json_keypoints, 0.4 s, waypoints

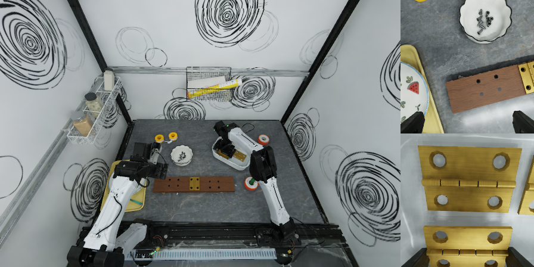R 438 -90 32, 5 -1 -100, -53 -85 -2, 77. L 249 262 199, 49 -12 -86, -22 -98 1, 89. Camera -122 74 900, 64 -2 -77, 0 -100 2
{"right": {"points": [431.5, -88.3, 152.0, 463.5, -48.7, 33.1, 412.2, -130.5, 31.3]}, "left": {"points": [190.0, 276.3, 303.0, 236.8, 208.7, 200.1, 260.8, 314.7, 198.7]}}

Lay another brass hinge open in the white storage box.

{"right": {"points": [431.9, -88.9, 145.4, 463.3, -51.5, 26.7, 415.0, -129.0, 24.7]}, "left": {"points": [190.0, 276.3, 302.9, 236.7, 208.1, 200.0, 260.9, 315.4, 198.7]}}
